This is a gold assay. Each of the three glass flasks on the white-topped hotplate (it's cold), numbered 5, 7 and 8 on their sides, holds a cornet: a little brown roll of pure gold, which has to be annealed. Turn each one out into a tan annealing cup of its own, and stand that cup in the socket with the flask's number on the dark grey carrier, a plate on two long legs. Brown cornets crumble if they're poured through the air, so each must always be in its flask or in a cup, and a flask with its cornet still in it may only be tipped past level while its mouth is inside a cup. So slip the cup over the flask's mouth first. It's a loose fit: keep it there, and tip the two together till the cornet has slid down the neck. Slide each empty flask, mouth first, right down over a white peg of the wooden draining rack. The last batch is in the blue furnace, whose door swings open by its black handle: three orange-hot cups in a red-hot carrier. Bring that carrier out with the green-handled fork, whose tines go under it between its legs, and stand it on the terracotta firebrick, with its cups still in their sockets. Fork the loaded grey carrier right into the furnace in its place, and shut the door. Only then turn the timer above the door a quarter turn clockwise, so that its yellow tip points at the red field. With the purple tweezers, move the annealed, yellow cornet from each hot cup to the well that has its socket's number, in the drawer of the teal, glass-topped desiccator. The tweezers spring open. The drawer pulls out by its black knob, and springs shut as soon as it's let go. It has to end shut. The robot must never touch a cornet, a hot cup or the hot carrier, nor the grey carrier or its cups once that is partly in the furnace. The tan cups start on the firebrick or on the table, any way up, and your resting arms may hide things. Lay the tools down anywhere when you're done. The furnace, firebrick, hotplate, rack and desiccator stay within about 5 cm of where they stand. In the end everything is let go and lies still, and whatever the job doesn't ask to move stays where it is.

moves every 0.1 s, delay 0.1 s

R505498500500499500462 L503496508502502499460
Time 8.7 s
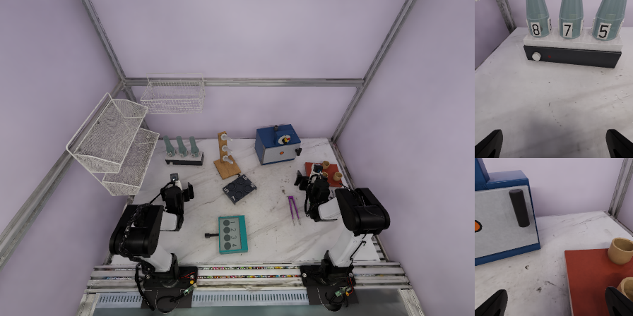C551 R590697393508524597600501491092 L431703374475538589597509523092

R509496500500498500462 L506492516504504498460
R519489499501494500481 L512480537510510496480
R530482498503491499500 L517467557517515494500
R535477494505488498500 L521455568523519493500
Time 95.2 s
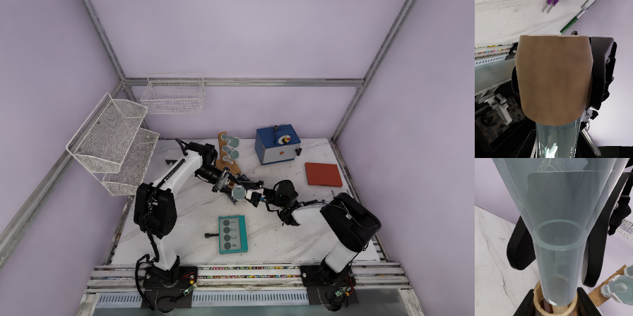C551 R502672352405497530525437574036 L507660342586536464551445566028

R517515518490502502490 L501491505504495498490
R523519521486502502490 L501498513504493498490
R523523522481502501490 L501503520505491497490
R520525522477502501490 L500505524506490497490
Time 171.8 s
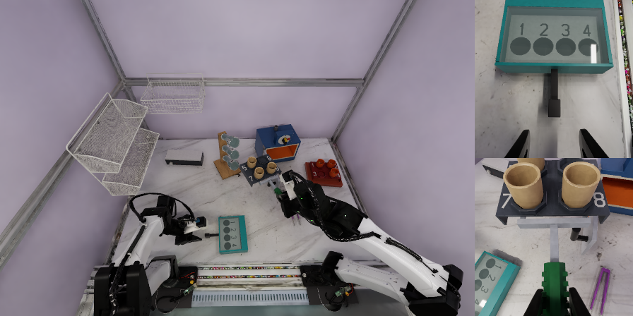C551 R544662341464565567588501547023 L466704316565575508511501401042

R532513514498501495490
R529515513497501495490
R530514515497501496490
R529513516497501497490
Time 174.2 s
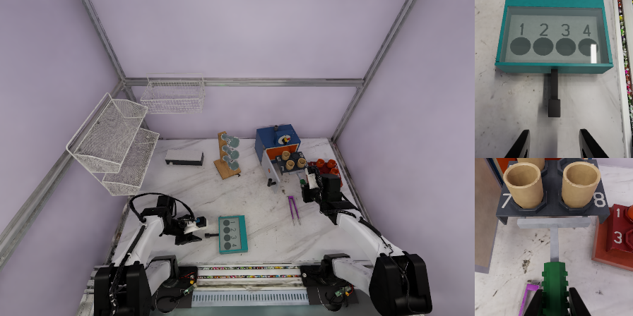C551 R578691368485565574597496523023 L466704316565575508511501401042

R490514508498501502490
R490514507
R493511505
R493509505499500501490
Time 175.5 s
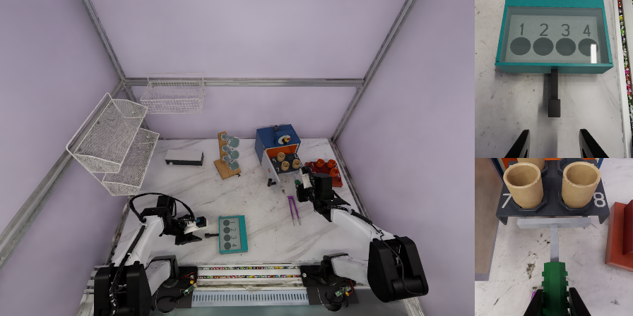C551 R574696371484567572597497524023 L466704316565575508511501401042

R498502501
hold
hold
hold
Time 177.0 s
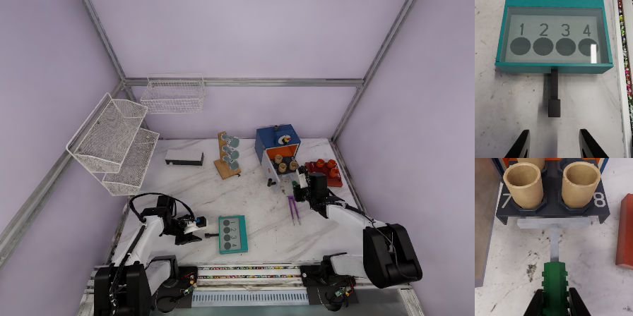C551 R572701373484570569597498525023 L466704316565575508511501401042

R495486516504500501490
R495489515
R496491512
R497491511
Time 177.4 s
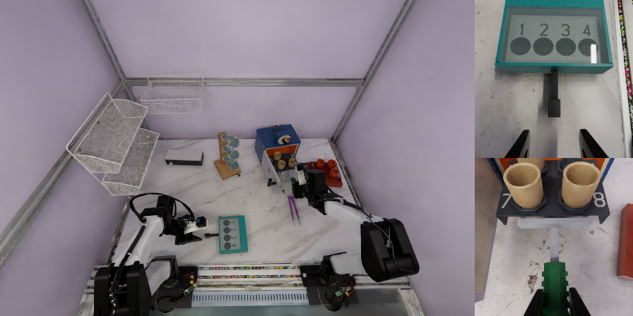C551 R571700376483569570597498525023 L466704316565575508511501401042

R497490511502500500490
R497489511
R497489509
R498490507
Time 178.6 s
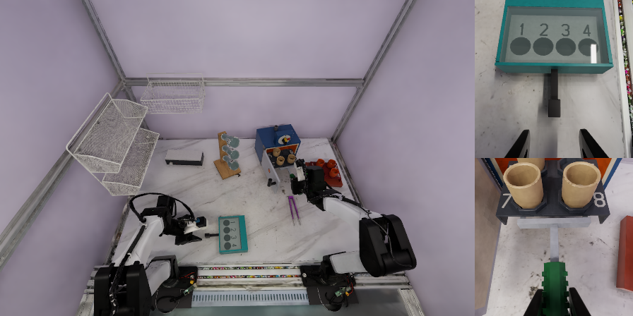C551 R570697380483567572597498525023 L466704316565575508511501401042

R500502502
R499501505
R497501514
R496501521
R494501526
R494501527
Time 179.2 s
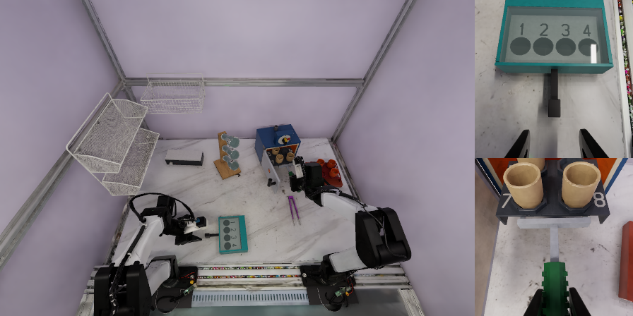C551 R569697384483568571597498525023 L466704316565575508511501401042

R493500527
R493499528
R493499527
R493499527
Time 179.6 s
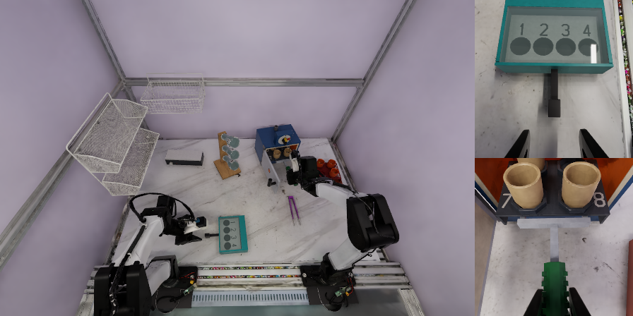C551 R567699394483569571597498525023 L466704316565575508511501401042

R494500525
R494500524502500501490
R496500515
R497502510
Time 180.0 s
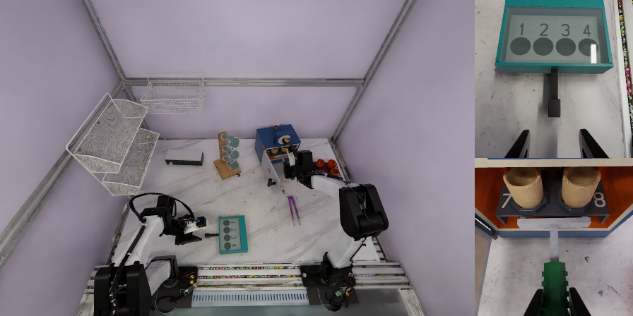C551 R565699402483569571597498525023 L466704316565575508511501401042

R497502509
R497503509504500501490
R497503508504500501490
R498505505504500501490
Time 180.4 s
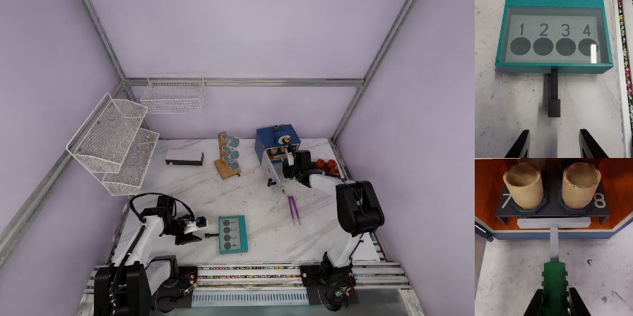C551 R565702404483569571597499524023 L466704316565575508511501401042

R499507503
R499508501
R500511498501500500490
R500513496499500500490
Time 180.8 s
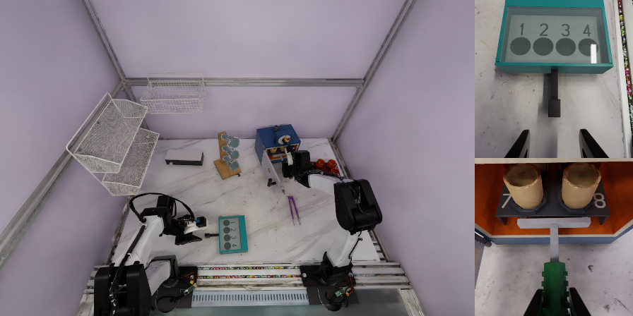C551 R564702405483567572597499524023 L466704316565575508511501401042

R500514494
R500513493
R500513493
R500513492
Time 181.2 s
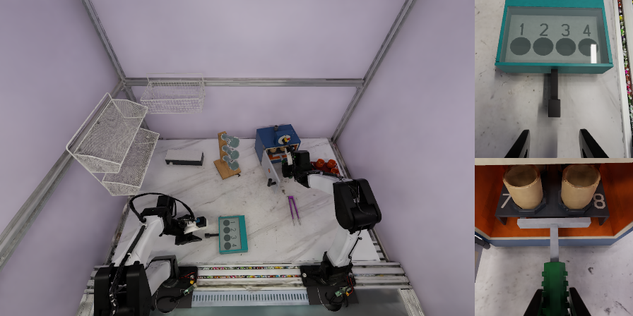C551 R564703406483567573597499524023 L466704316565575508511501401042

R500513492
R500513492
R500513492
R501511493
R501509494
R501508495497500499490
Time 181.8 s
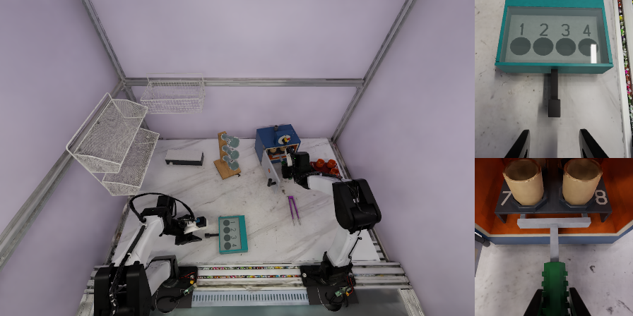C551 R564704405483566573597499524023 L466704316565575508511501401042

R501508495497500499490
R501507496497500499490
R501506496497500499490
R501505497
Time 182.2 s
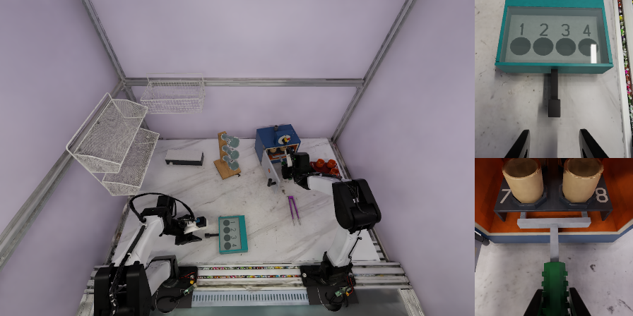C551 R564704405483566573597499524023 L466704316565575508511501401042

R501504497
R501504497
R501503498
R500502498
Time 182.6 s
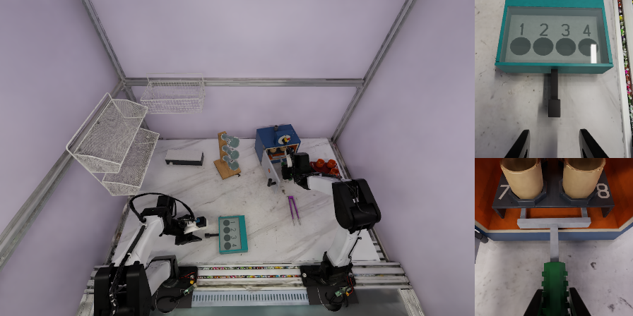C551 R564705405483567572597499524023 L466704316565575508511501401042

R500500499
hold
hold
R500498501
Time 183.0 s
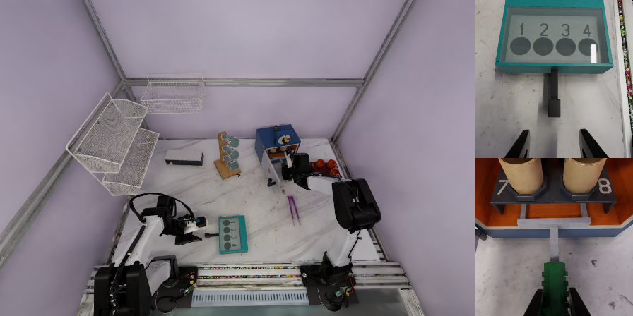C551 R564706404483568571597499524023 L466704316565575508511501401042

R500498501
R500498501
R500498501
R500498501
R501497500
R501496499501502501490
R502495493
R503494488502502501490
R504493478
R506493470
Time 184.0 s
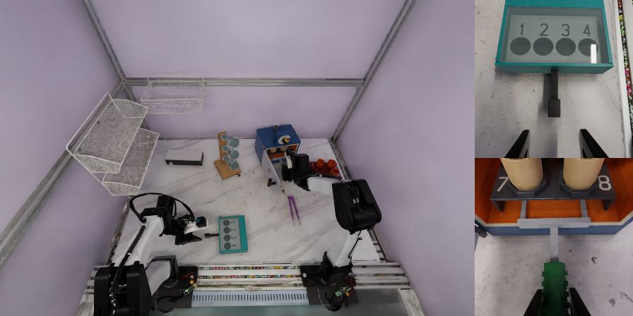C551 R564706403483568571597499524023 L466704316565575508511501401042

R507493466
R507494466501500501490
R507495466
R508496466
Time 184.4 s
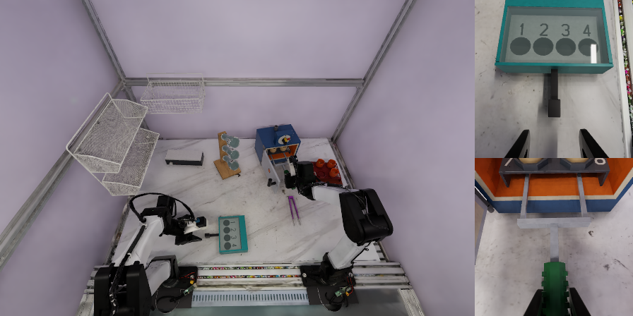C551 R567706391484569571597499524023 L466704316565575508511501401042

R508497467501501501490
R508497470
R506497478
R506497481500501501490
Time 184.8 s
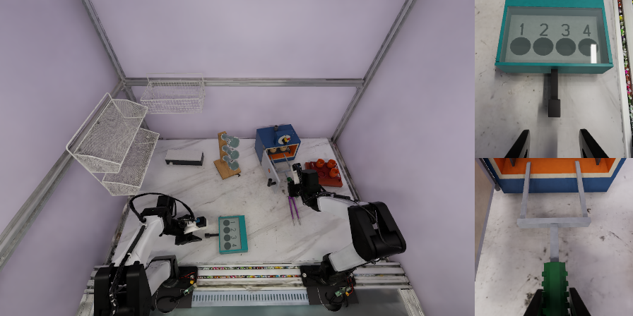C551 R569706381483569571597499524023 L466704316565575508511501401042

R506497484
R506497484
R504498485
R504498487
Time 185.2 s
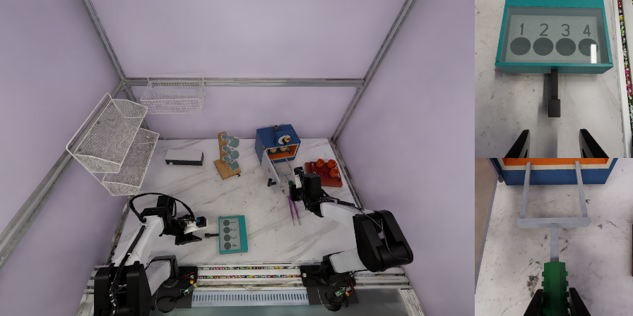C551 R569706376483569571597499524023 L466704316565575508511501401042

R503498490
R503497491
R504496491
R504496490502501501490
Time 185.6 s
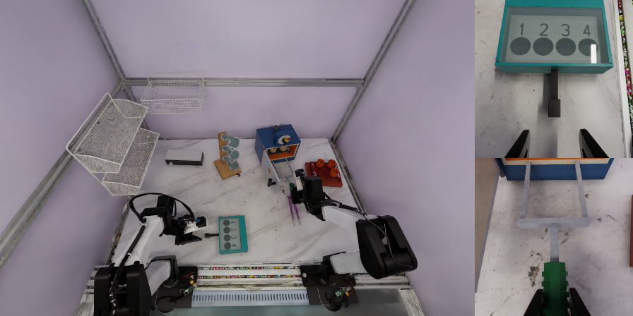C551 R570706373483569570597499524023 L466704316565575508511501401042

R504497492
R503498495
R503497498
R502497499
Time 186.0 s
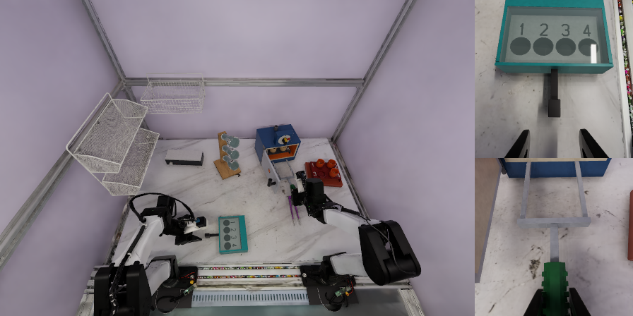C551 R570706371483569571597499524023 L466704316565575508511501401042

R502497499
R502497499
R502496500
R502496501
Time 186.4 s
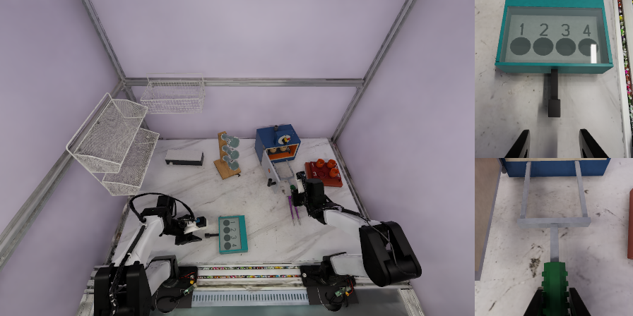C551 R571706370483569571597499524023 L466704316565575508511501401042

R502498502
hold
hold
hold
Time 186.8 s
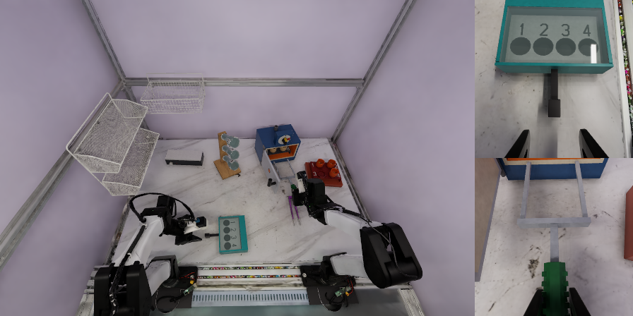C551 R571705370484568572597499523023 L466704316565575508511501401042

hold
R508495501
R517491500
R525499500
R525508498500497498490
R514514496498495498490
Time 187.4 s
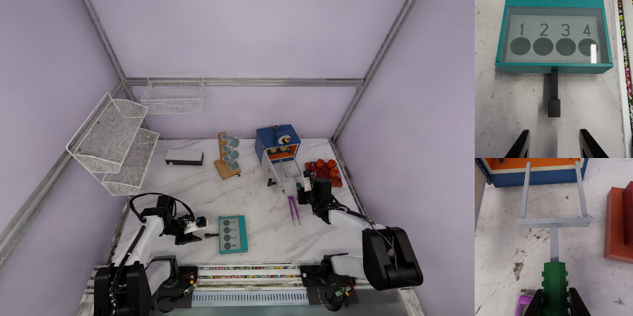C551 R579704372487566573598500518023 L466704316565575508511501401042

R505520495498493498490
R499520498499493499490
R499520499501494500490
R500516500501495500490
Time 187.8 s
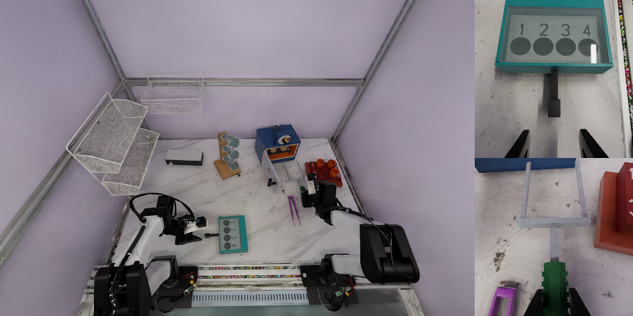C551 R583710370487569572598499519023 L466704316565575508511501401042

R498511502502495500490
R496508504503495500490
R495508503502495500490
R495510502501496500490
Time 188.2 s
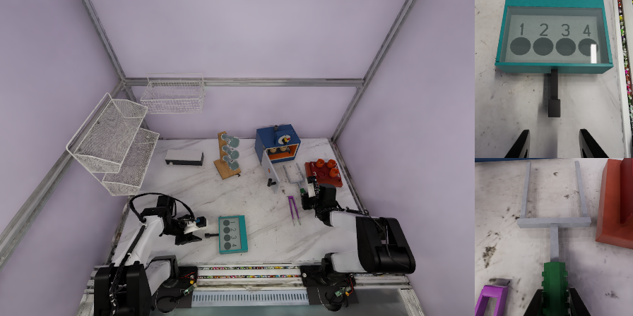C551 R584714370486568572598499520023 L466704316565575508511501401042

R495507501501496500490
R496507501501496500490
R496508500500496500490
R496507500500496500490
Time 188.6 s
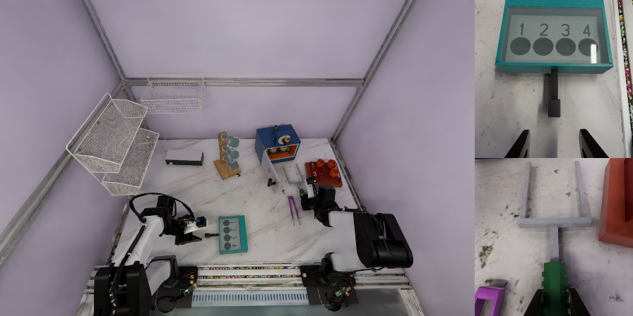C551 R584715370486567573598499520023 L466704316565575508511501401042

R496507499499497500490
R495505499500497500490
R495504499499497500490
R495505499499497500490
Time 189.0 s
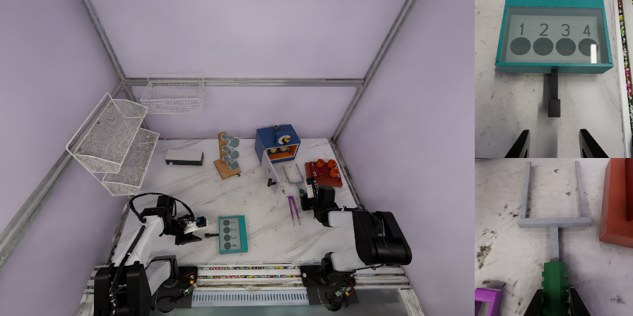C551 R584716370486567573598499520023 L466704316565575508511501401042

R495505498499496499490
R496504499499497500490
R497502499
R497502498
